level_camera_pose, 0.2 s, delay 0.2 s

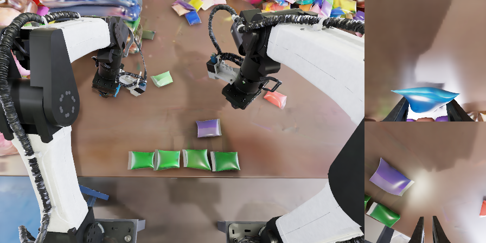R 151 470 273, 0 100 2, 71 -1 71, 11. L -246 550 374, -37 93 0, -13 -5 -99, 48. Camera 565, 0 91 42, 100 0 0
R538617318500600502571499571011 L439637344463593500487495401048

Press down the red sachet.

R552617324500600499563501578011 L440629345475597507497507400043
